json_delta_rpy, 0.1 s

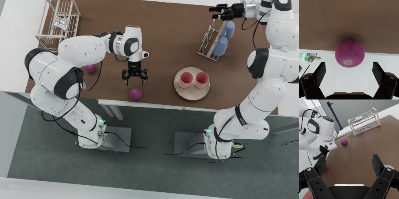R 588 -253 308, -12 99 -9, 90 7 -42, 83. L 222 136 77, -62 -5 -78, 8 -100 0, 87. Camera -217 21 1193, 31 2 -95, 8 -100 1

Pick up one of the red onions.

{"left": {"position": {"x": -4.3, "y": -0.7, "z": -5.3}, "grip": 1.00}}
